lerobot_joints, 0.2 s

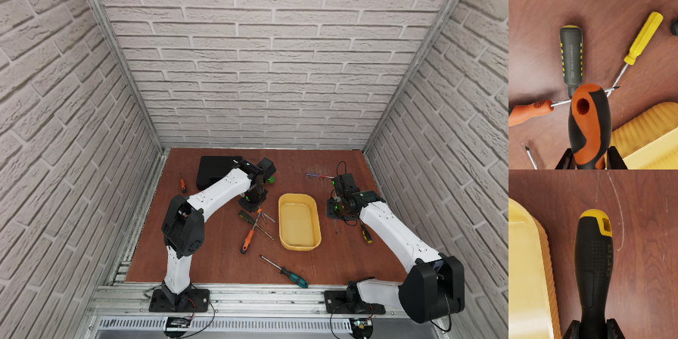R joints 13 74 57 -52 8 19, 284 -267 130, 36 -7 -93, -14 -99 2, 21. L joints -41 112 101 -72 0 -91, 306 46 134, 8 -8 -99, 77 -63 11, 21. Camera -123 53 891, 63 0 -77, 1 -100 1
{"right_j1.pos": 12.6, "right_j2.pos": 74.2, "right_j3.pos": 56.8, "right_j4.pos": -51.9, "right_j5.pos": 8.3, "right_j6.pos": 19.1, "right_grip.pos": 23, "left_j1.pos": -40.6, "left_j2.pos": 112.1, "left_j3.pos": 100.7, "left_j4.pos": -72.0, "left_j5.pos": -0.1, "left_j6.pos": -91.2, "left_grip.pos": 23}

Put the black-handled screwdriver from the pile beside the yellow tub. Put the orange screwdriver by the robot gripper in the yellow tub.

{"right_j1.pos": -5.7, "right_j2.pos": 70.3, "right_j3.pos": 50.5, "right_j4.pos": -44.1, "right_j5.pos": -1.9, "right_j6.pos": -4.1, "right_grip.pos": 0, "left_j1.pos": -48.7, "left_j2.pos": 122.6, "left_j3.pos": 112.9, "left_j4.pos": -66.9, "left_j5.pos": 2.6, "left_j6.pos": -77.6, "left_grip.pos": 0}
